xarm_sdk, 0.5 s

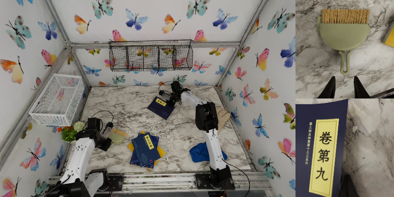R 550 -103 15, 35 33 -88, 83 -54 13, 0. L 193 304 86, 25 -11 -96, -40 -92 0, 31. Camera -122 64 878, 64 -1 -77, -2 -100 0
right.set_servo_cartesian([550.3, -103.0, 14.5, 171.7, -27.6, 61.0])
right.set_gripper_position(0)
left.set_servo_cartesian([193.1, 304.0, 85.6, 179.9, -15.6, -23.7])
left.set_gripper_position(280)

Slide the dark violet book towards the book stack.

right.set_servo_cartesian([531.6, -133.0, 18.6, 170.4, -23.5, 60.1])
left.set_servo_cartesian([193.0, 304.2, 85.3, 180.0, -15.6, -23.8])
left.set_gripper_position(290)
